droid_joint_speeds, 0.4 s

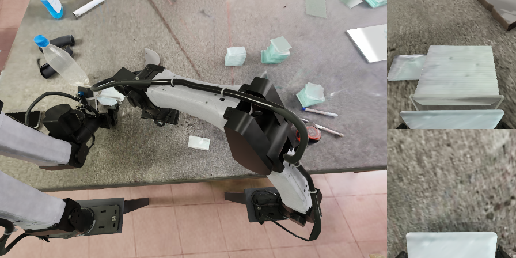R joints 53 137 114 -62 12 67, 314 68 31, 20 -5 -98, -25 -97 0, 72. L joints 3 110 17 65 14 7, 374 277 26, 87 -20 -44, -22 -97 0, 72. Camera 60 -3 574, 35 -5 -94, -6 -100 3

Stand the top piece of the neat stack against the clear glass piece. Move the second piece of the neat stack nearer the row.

[0.00, -0.01, -0.02, 0.02, -0.01, -0.01, 0.29, 0.00, 0.01, -0.01, 0.02, 0.00, 0.00, 0.28]
